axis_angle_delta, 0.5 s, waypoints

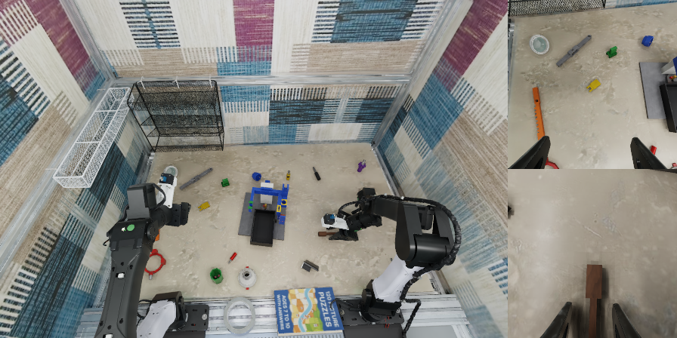R 264 -243 18, 2 60 -80, 100 -4 0, 36. L 281 294 238, 69 -14 -71, -18 -98 1, 73. Camera -112 48 915, 62 0 -79, -3 -100 -2

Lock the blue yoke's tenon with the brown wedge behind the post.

right position: 0.1 0.0 0.0; rotation: 0.21 -0.97 -0.15 0.3; gripper: 0.0
left position: 0.0 0.0 0.0; rotation: -0.42 0.80 -0.44 0.1; gripper: 7.3
